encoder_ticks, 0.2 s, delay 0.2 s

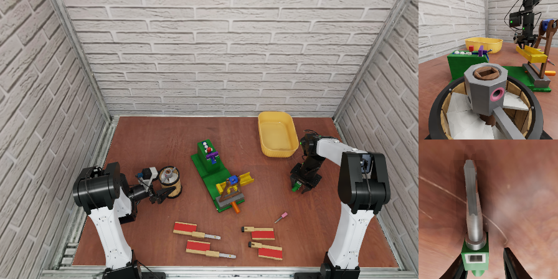R joints -1 118 80 -60 -5 41, 342 -295 19, -15 10 -98, -67 -74 3, 42. L joints 14 121 27 79 76 15, 339 223 77, 47 -88 -7, -88 -48 0, 71. Camera -131 70 901, 63 0 -77, 0 -100 0
2038,3390,2961,1366,1986,2513,42,2212,3424,2351,2952,2907,2217,71

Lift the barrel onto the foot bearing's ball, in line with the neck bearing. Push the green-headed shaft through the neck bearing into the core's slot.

2126,3249,2765,1621,2165,2605,44,2212,3424,2351,2952,2907,2217,29
